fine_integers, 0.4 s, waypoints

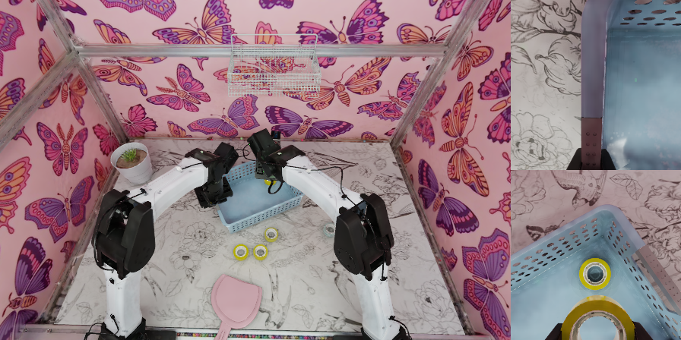R 483 -49 134, 59 -3 -81, -8 -100 -2, 46. L 391 135 80, 17 9 -98, 45 -89 0, 12. Camera -52 -13 815, 62 2 -79, 2 -100 -1
48338,-4936,13410,29772,-1303,9708,4640,39104,13550,7977,-29930,-7144,-2977,1213

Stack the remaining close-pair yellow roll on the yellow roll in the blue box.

49783,-4276,12040,29976,-1228,9402,3046,39103,13550,7974,-29932,-7145,-2967,0
